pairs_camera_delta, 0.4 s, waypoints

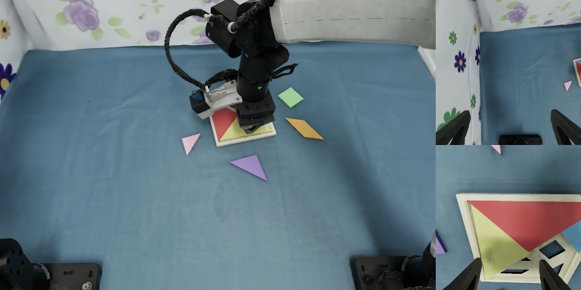R 59 -62 568, -4 46 89, -22 -87 44, 65. L -331 -161 283, -3 2 100, 100 1 3, 94. Camera 497, 3 -47 -88

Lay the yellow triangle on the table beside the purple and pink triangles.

R: position x=+4 y=+10 z=+9 rotation rx=-1.3 ry=+1.6 rz=+0.3 grip=-1 | L: position x=+0 y=+0 z=+0 rotation rx=+0.0 ry=+0.0 rz=+0.1
